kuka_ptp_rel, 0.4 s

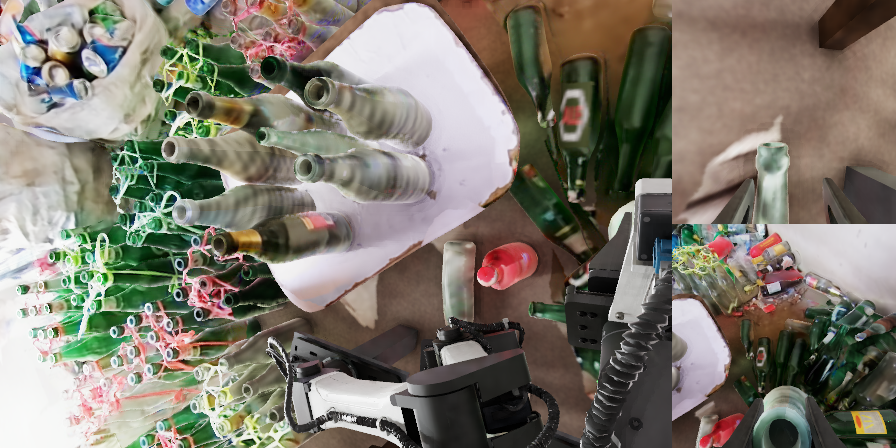R joints 7 65 65 -41 -1 -1, 331 -154 259, 75 12 -65, 16 -99 0, 30. L joints -64 154 35 4 21 107, -12 90 -222, -49 19 -85, -16 94 31, 49. Camera 346 -132 694, -13 49 -86, 16 -85 -50

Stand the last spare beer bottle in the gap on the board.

R: GRIP(24.6)
L: PTP_REL {A1 -1.64, A2 3.15, A3 0.65, A4 3.03, A5 0.73, A6 -1.32}
L: GRIP(48.7)
